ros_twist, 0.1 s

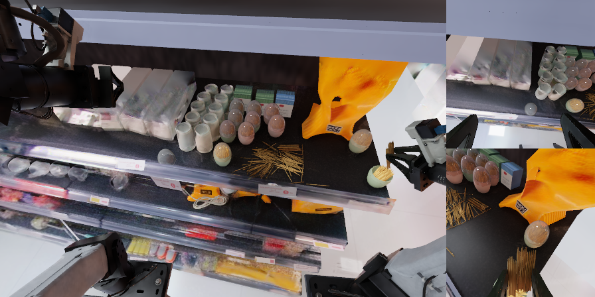R 299 -371 121, 77 44 -46, 57 -79 21, 26. L 277 287 317, 83 -3 -56, -2 -100 2, 92. Camera -82 -2 572, 64 8 -76, 8 -100 -4

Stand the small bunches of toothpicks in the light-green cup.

right_twist: {linear: {x: -0.002, y: -0.027, z: -0.017}, angular: {x: 0.12, y: -0.07, z: -0.07}}
right_gripper: {position: 0.024}
left_twist: {linear: {x: 0.000, y: 0.000, z: 0.000}, angular: {x: 0.00, y: 0.00, z: 0.00}}
left_gripper: {position: 0.092}
